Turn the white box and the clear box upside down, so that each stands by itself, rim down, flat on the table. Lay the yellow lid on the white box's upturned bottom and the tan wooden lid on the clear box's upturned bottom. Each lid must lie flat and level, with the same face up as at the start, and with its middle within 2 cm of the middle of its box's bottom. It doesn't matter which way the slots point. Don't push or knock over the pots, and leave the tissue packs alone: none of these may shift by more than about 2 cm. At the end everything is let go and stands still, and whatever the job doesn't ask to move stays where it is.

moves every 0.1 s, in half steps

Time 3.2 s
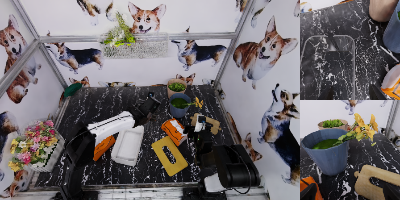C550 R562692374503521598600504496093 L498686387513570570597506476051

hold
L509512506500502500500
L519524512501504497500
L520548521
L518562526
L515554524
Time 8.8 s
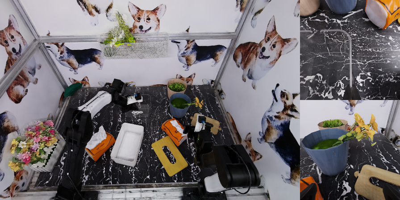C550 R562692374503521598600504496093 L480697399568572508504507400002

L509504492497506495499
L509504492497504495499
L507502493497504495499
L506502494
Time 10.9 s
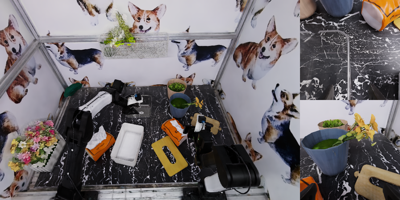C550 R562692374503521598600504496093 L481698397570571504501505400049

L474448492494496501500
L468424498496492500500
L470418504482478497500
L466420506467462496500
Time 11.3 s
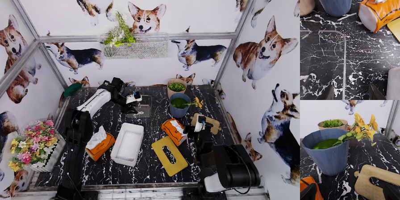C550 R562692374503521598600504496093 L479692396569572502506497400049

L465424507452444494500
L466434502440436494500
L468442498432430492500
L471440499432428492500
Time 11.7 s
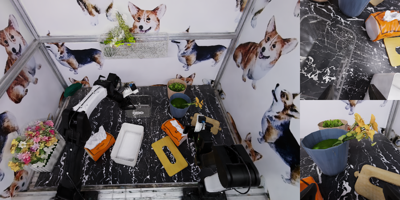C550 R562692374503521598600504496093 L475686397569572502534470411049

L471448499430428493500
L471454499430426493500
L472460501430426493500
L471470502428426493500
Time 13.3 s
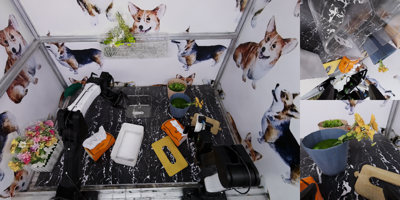C550 R562692374503521598600504496093 L467683397571571500545455577049

L488498512437424496500
L487496510437424496500
L487486510449432496500
L487472510460442496500
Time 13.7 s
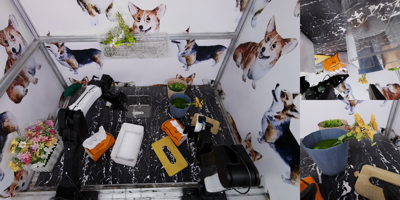C550 R562692374503521598600504496093 L467688397571571500516485598049

L488466507475456497500
L488464507486468499500
L488464507496480500500
L488468507500488500500
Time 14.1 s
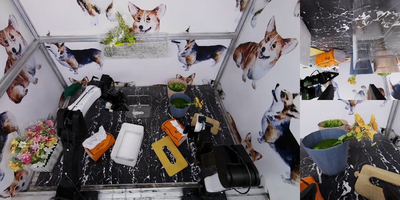C550 R562692374503521598600504496093 L467687397571570501502496600049

L487470506504492500500
L487470506507494500500
L487470506507494500500
L489472505507496500500
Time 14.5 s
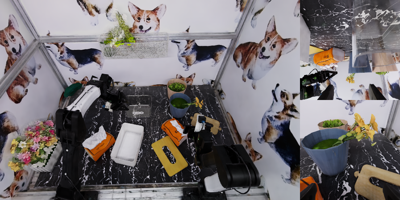C550 R562692374503521598600504496093 L467685397571570503500495600049

L490482506505498501500
L493496504
L497506502
L498506501
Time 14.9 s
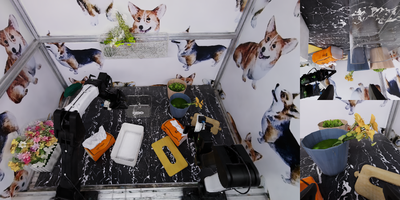C550 R562692374503521598600504496093 L466683397571570505499494600049

L498504501
hold
hold
hold
hold
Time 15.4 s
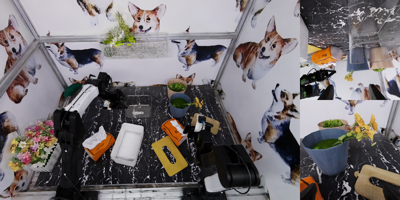C550 R562692374503521598600504496093 L465683398571570506499493600049

L501506502
L500506500
L500508500
L500508500
L506524506
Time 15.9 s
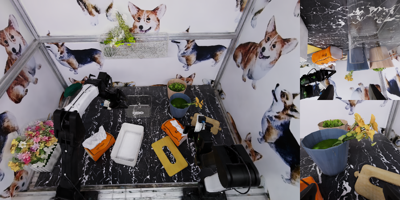C550 R562692374503521598600504496093 L466682398571570506499492600049

L509542511
L521572511
L531600509
L532598502494500501500
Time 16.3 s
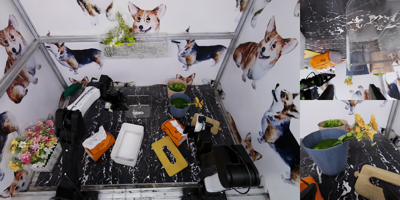C550 R562692374503521598600504496093 L466691399571570506499493600049

L531578497494500501500
L525544499
L516522500
L511516498
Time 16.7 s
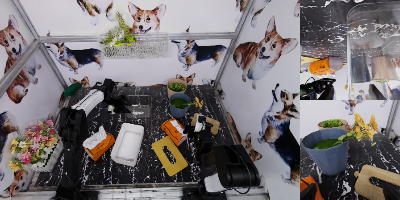C550 R562692374503521598600504496093 L469696399571571505500493600049

L509518495
L507518493494498501500
L509518492494498501500
L507516493
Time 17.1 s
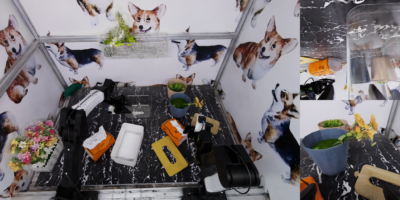C550 R562692374503521598600504496093 L469697399570571505499494600049

L507512493
L503508498
L500504500
L498504501
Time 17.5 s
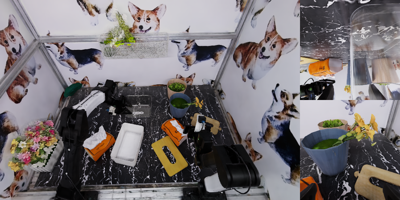C550 R562692374503521598600504496093 L470698398570571504499495600049

hold
hold
hold
hold
hold
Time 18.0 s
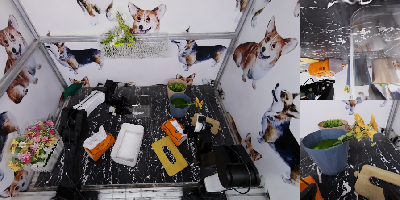C550 R562692374503521598600504496093 L470699398570571504499495600049

L500500500500500500460
L500500500500500500460
L500498500500500500469
L500498500500500500490
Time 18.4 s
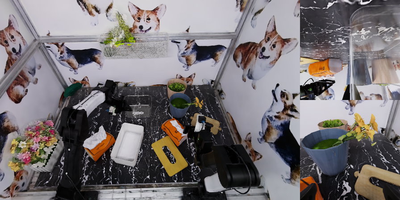C550 R562692374503521598600504496093 L470699399570571504499495600002

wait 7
L499484503504504500499
L500468504509506499499
L503456524532516502499
L507448538555528502499
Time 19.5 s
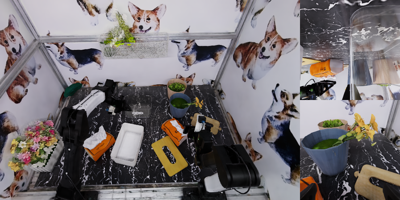C550 R562692374503521598600504496093 L469698399569573504502493600002

L514446557578540501499
L519444570596546500499
L525442579608550500499
L527440582613552501499
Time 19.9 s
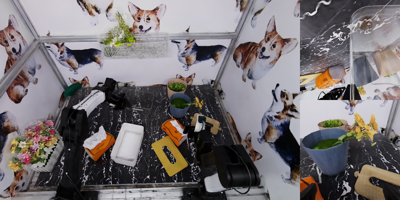C550 R562692374503521598600504496093 L470698406568572515521462590002

L528436577614554503499
L529430578617554504499
L529426578619554502499
L529424578620554501499
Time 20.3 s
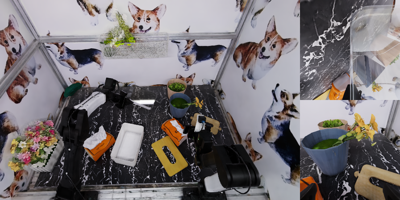C550 R562692374503521598600504496093 L472696414571565527541431559002

L529426578622554500499
L528432577622554500499
L528438572622552500499
L529440567620552501499
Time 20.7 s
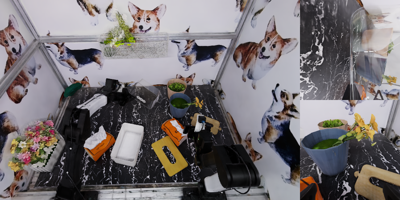C550 R562692374503521598600504496093 L475696422575554537553416513002

L526436562622552500499
L523426561624550499499
L520416560628548499499
L519406558631548500499
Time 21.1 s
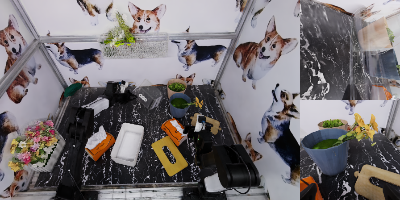C550 R562692374503521598600504496093 L477700428582541540554422468002

L520396556635546499499
L519396550638544500499
L514412538635540502499
L509426530630536502499
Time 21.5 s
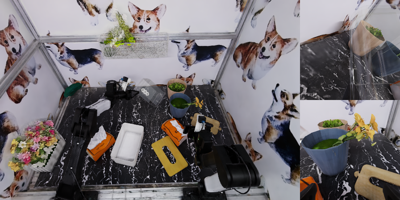C550 R562692374503521598600504496093 L480696435590521538544451424002

L504442521619530502499
L500456516607524503499
L496476509586518503499
L494494506569512502499
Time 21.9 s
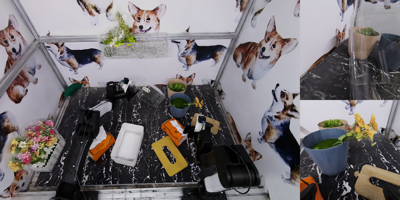C550 R562692374503521598600504496093 L482695437594507533533487407002

L491504505547506500499
L490514506531502500499
L490510506516500500499
L490508506510498501499
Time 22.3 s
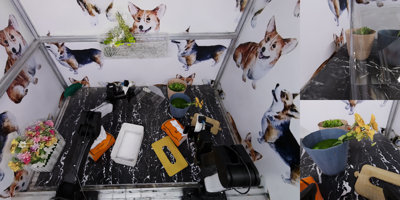C550 R562692374503521598600504496093 L482696437595503530530500405002

L488508507507498500499
L488508507505496501499
L488508507
L488508507
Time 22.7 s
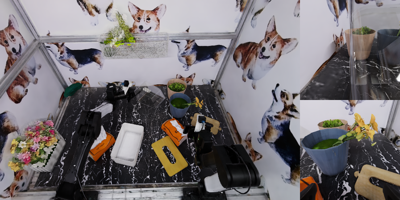C550 R562692374503521598600504496093 L482696437595502530530502405002

L488508507
L490508506
L490506506
L491506505
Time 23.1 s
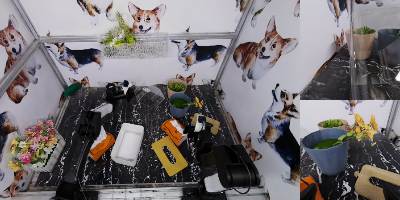C550 R562692374503521598600504496093 L481696437595502530530503405002

L493506504
L495506503
L498506501
L500506500
L500506500
L500506500
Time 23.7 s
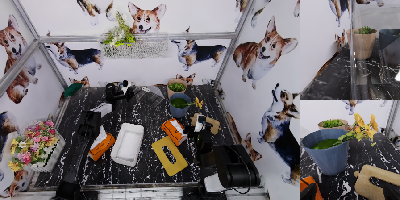C550 R562692374503521598600504496093 L481696438595502531531503405002

L500506500
L500506500
L500506500
L500506500
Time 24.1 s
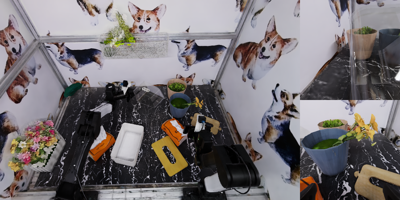C550 R562692374503521598600504496093 L481696438595502531531503405002

L500506500
L500506500
L500504500500500500540
L500504500500500500540
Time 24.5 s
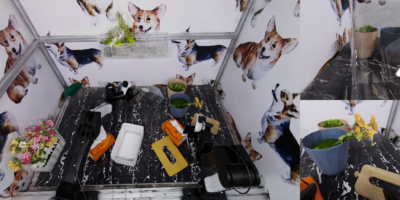C550 R562692374503521598600504496093 L480699438594503533533503406028

L503498498497502499540
L510474494501506497540
L515454493506508494537
L512452493507508496518
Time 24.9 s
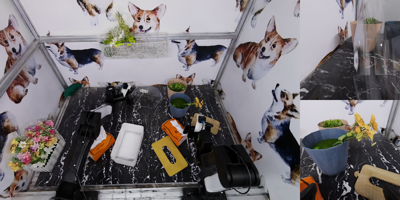C550 R562692374503521598600504496093 L479703439594505534534500406083

L510452496509506495500
L507456496509506495500
L506458499507504496500
L505468497505504497500
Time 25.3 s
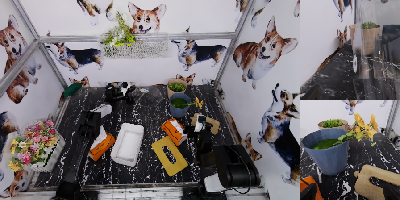C550 R562692374503521598600504496093 L479700439594503533533501406084

L503476498
L503482498
L492494498502500503500
L479508496501500509500
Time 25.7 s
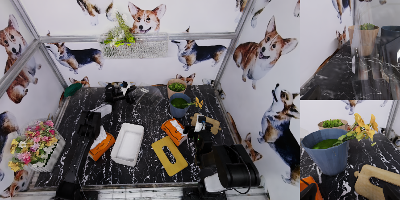C550 R562692374503521598600504496093 L479699438595503532532502405084

L465522496497498514500
L455538495492498517500
L447554497486496520500
L445564498485494521500
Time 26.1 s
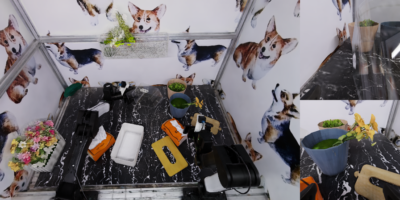C550 R562692374503521598600504496093 L475700438594509532532503405084

L452574494483494522500
L459574487484496524500
L465574484484496524500
L463572482484494524500
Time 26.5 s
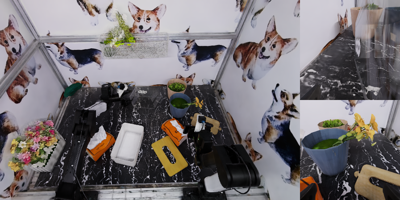C550 R562692374503521598600504496093 L470708437593519533533501406084

L465568484486494523500
L463564485486494523500
L457556484488496519500
L452548480490496518500
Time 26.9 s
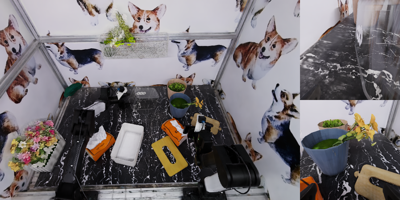C550 R562692374503521598600504496093 L466714436590528533534500406084

L442532474491498512500
L435518470494498509500
L424494464494500506500
L419474460
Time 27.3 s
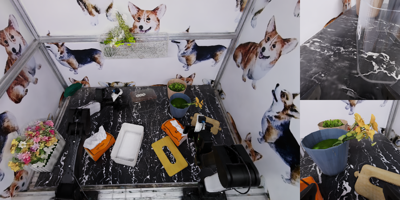C550 R562692374503521598600504496093 L455715433588532535537499407084

L423436446494500501500
L428414432491498501500
L433402414488494500500
L440398410488494500500
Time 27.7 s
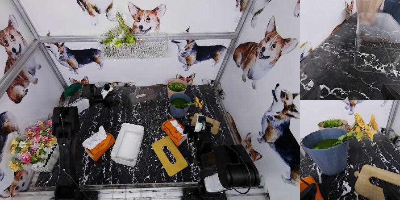C550 R562692374503521598600504496093 L443697426586533539541501409084

L442406402487492501500
L443418399484490500500
L443426394481488500500
L441428396481486500500
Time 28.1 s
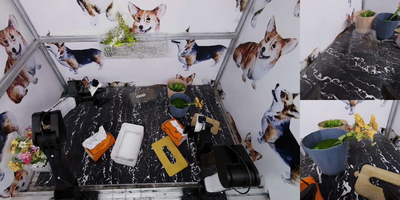C550 R562692374503521598600504496093 L434676412583533545548501412084

L440424398483484499500
L442424397483482499500
L443428394484480496500
L444430396484478496500
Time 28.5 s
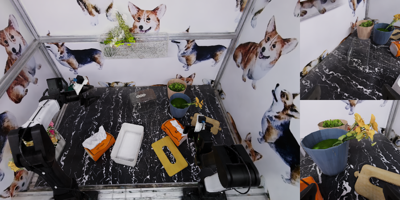C550 R562692374503521598600504496093 L425654398578532555556505417084

L450446406482480494500
L456460421482480494500
L470492443481486493500
L478516460479490492500
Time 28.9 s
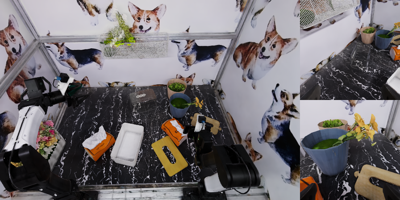C550 R562692374503521598600504496093 L418639387572529563564509424084

L486536478478494490500
L493546488477496493500
L498546492479498492500
L498542492481498493500
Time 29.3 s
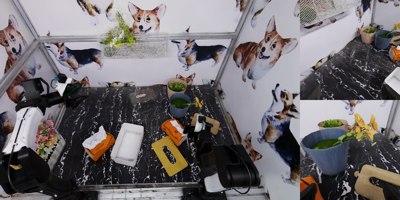C550 R562692374503521598600504496093 L417639385571530564565506424084

L497540495482498494500
L497540495482498494500
L495532496486500497500
L496526498491500496500
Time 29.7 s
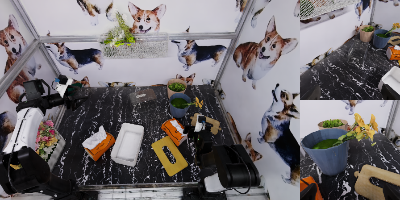C550 R562692374503521598600504496093 L417642384571532562566501424084

L496518500495500499500
L498514504
L499506505
L499504505
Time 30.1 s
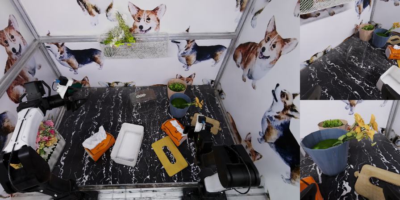C550 R562692374503521598600504496093 L417644384571533562566498425084

hold
hold
L500496500
L500496500
